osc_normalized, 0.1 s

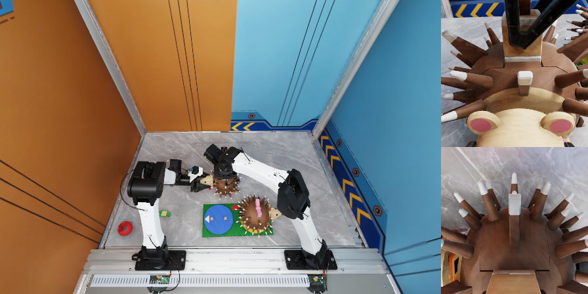R 346 40 118, 35 1 -94, 5 -100 0, 31. L 346 123 57, 6 -98 -19, -100 -5 -5, 60. Camera -124 56 884, 65 0 -76, 0 -100 -1

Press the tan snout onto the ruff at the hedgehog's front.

[0.000, 0.000, 0.000, 0.000, 0.000, 0.000, 1.00, -0.001, -0.003, 0.000, -0.002, 0.002, -0.004, 0.61]
